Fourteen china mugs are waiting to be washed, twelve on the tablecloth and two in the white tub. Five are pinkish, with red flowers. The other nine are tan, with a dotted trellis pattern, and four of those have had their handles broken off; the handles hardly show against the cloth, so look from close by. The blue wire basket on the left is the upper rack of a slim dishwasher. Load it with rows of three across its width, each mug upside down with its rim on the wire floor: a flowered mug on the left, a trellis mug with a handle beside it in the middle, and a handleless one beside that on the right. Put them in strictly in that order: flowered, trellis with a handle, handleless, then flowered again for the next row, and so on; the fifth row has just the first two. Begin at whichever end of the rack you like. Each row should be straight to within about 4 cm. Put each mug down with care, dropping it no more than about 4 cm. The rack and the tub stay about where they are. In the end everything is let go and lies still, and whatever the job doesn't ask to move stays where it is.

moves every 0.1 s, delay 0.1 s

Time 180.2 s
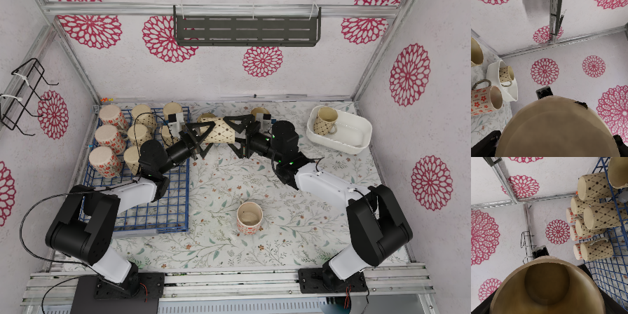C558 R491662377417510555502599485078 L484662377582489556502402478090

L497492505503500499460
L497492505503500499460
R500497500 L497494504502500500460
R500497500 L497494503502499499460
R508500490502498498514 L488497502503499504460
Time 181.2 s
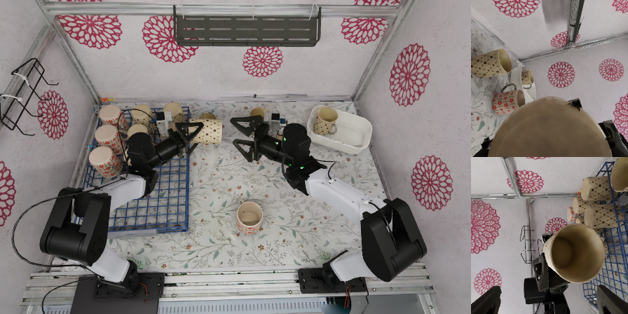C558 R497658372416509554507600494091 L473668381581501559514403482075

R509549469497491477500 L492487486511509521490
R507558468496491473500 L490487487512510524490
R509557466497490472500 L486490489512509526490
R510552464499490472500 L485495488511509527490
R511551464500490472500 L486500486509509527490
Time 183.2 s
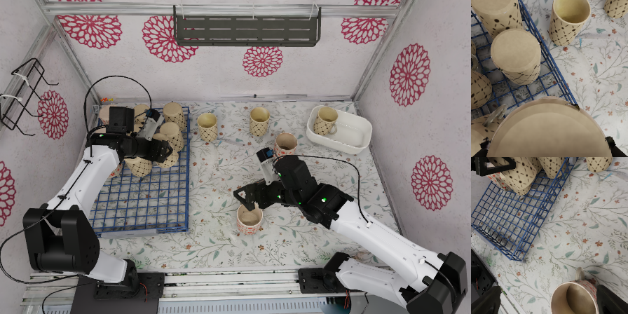C558 R506678334433563540572542555091 L439687377531581550591489460075

R528546471500496472500 L506532512505503508490
R527542475500497475500 L508528512505502503490
R527539480498499478500 L509515512506502501490
R526537480498499478500 L511507513507502500490
R526536480498499479500 L511504512508502499490
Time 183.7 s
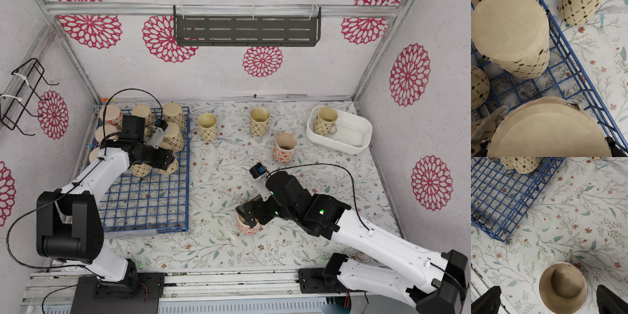C558 R508683327443571542575523562091 L437701379524585547591497458075

R525536479498498479500 L511506509507502499490
R526535481498499480500 L511507506505502499490
R526534483498499481500 L511506506504502499490
R526533483498499481500 L511503506505502499490
R526532483498499481500 L510503505505502499490
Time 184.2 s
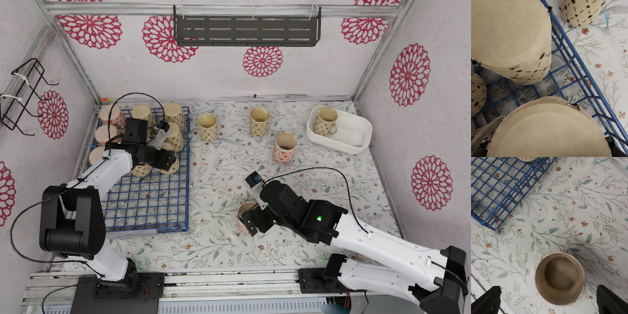C558 R509686324449575543574512566091 L438705381524584549591498458075

R526532482498499481500 L510503504505502499490
R526531485498500482500 L510502503504502499490
R525530487497501484500 L510499503504502499490
R525528490496501486500 L509498503504502499490
R524527491496501487500 L509498502503502499490
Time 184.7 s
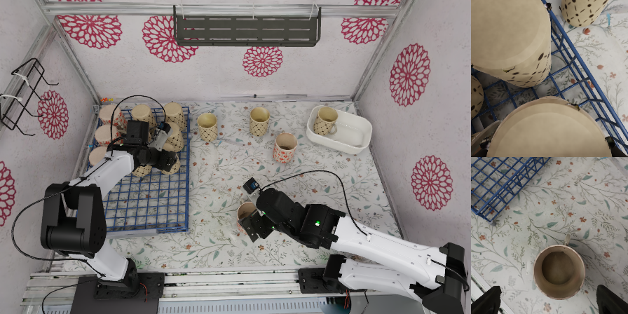C558 R509687321453576544573506568091 L438707381524583550591499458075

R524527490495501487500 L509498502503502499490
R524527491495501487500 L508498501503501499490
R521523491496501488500 L505497501
R516515493497501491500 L502497501
R510509495498501495500 L500495502
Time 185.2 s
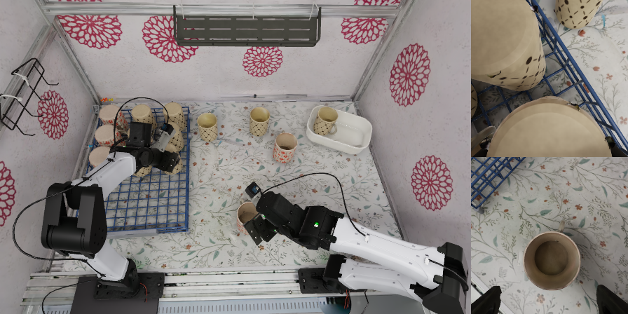C558 R514692320460581543574501567091 L440708381525582551590499456075

R505504497 L500495502
R502502499 L500496501
L500496500
L500497500
L500497500
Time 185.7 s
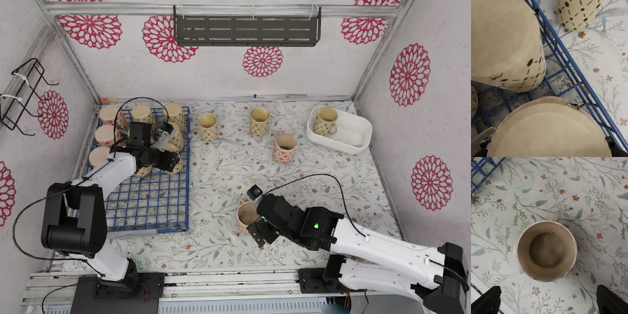C558 R516694319463583542574499567091 L441707382526582551590499456075

L500497500
L500497500
L500497500
L500497500
L500497500
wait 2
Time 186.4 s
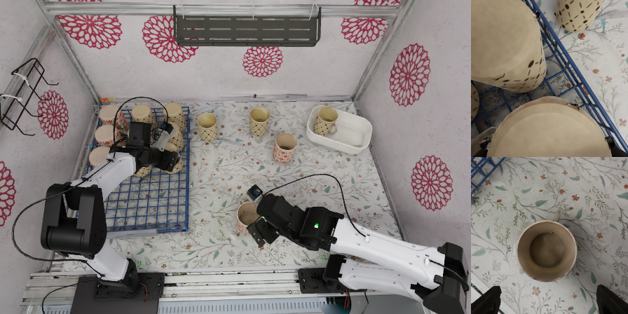C558 R516694319463583542575499567091 L441707382526582552590499457075

hold
hold
R494508502501499502500 L500504500
R490517505502499504500 L500507500
R488529507502499503500 L500507500
R486535510501498502500 L500507500
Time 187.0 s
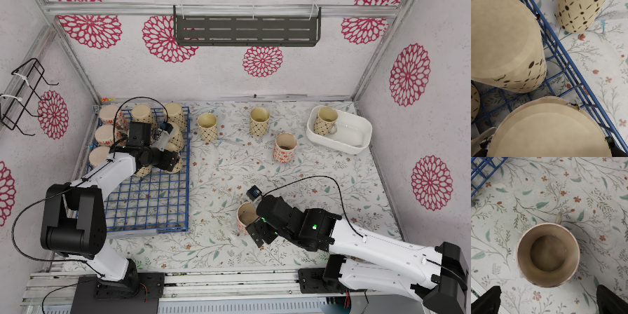C558 R515697319462582543575500567091 L441707382526581552590500457075

R482531515 L500506500
R479526520501498502500 L500506500
R479516522501499502500 L500506500499500500517
R480509521500499502500 L500506499499500500517
R486501514 L500498499499500500515
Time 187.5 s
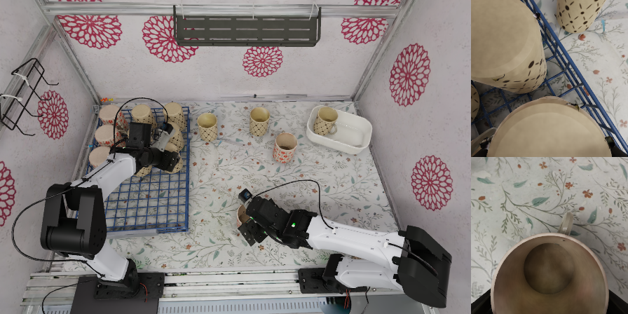C558 R511711324465584542575499566091 L441707382526580554590500457083

R489494509501498502500 L499494495497500501500
R491490506502498503500 L497484489495500501500
R492491505501498502500 L495472486495500501500
R494493504 L495468481494500498500
R494494504 L497471476492500495500
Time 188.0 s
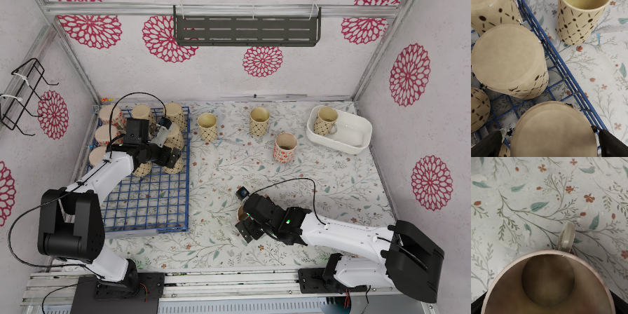C558 R509712326464584542575499566091 L441699383526578557590501456090

R494494503500499501460 L502484475488499489500
R496496503500499501460 L505495477486498485500
R496489504500499501460 L509500480485497482500
R494480506500499501460 L512499481485497480500
R493466510500501504460 L513495483486497480500
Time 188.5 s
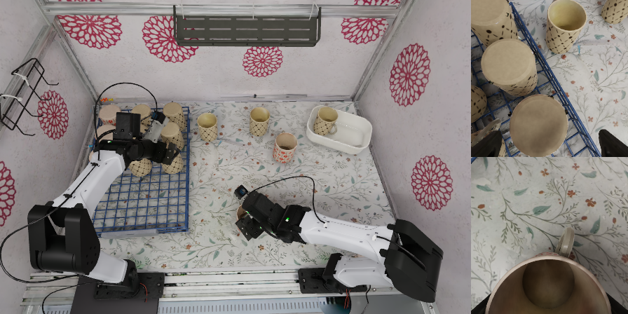C558 R508711327464584540574500567081 L443690379536576554590487458090

R490454513500503509490 L513491485488497480500
R492458512500503510490 L510492487490498484500
R493457514498504514490 L510492487490498484500
R492455516496506518490 L510492487489498483500
R492459514496505518490 L508495488490498485500
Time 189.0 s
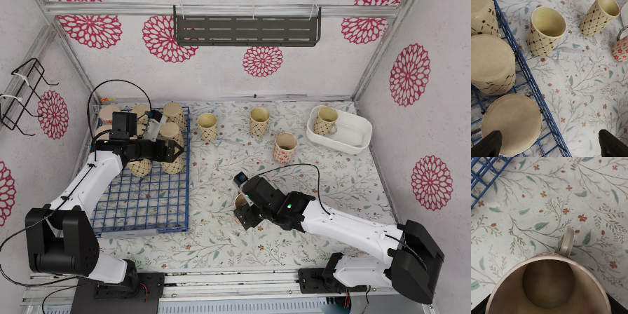C558 R506701332460583538576507564081 L447686376550571550586467462090

R487460517497506522490 L509494488489498484500
R485464518496506525490 L510492488489497482500
R483464521495508528490 L512491487489497480500
R480460526496509531490 L512490487489497479500
R476457528496508533490 L513492486488497479500
